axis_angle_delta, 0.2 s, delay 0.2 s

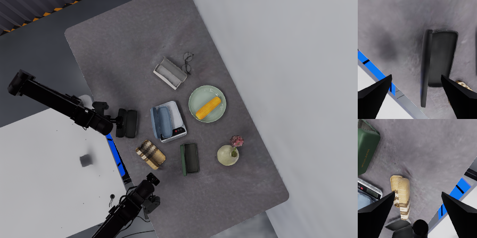R 212 -216 128, 22 9 -97, -90 -36 -23, 87. L 162 123 67, 23 -13 -97, 86 -44 26, 87. Camera 440 -56 1147, 3 6 -100, 92 -40 1

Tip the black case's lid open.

right position: 0.0 0.0 0.0; rotation: -0.60 0.77 0.20 0.1; gripper: 8.7
left position: -0.3 0.4 2.9; rotation: 0.77 0.59 0.24 1.2; gripper: 8.8
